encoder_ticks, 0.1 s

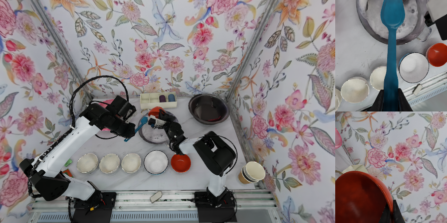R joints 38 105 44 67 14 -58, 414 -27 224, 90 41 12, 14 -54 83, 6. L joints -36 85 95 -80 4 -16, 246 112 258, 24 -25 -94, -37 -92 15, 19. Camera -125 -64 872, 64 0 -77, -1 -100 0
2481,3241,2554,2815,2206,1387,6,1639,3019,3131,1136,2095,1862,19

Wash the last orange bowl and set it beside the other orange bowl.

2480,3205,2533,2784,2213,1412,0,1660,3016,3117,1161,2088,1872,0
